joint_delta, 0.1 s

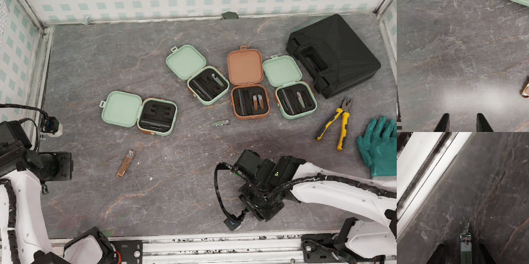R joints 56 86 44 -43 -15 -72, 100 -78 18, -18 21 -96, 79 61 -1, 33. L joints 29 67 47 -54 9 29, 215 394 102, 33 0 -94, -1 -100 0, 28. Camera -20 47 880, 37 1 -93, -3 -100 -2

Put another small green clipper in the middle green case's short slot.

R500500500500500500497 L500500500500500500499
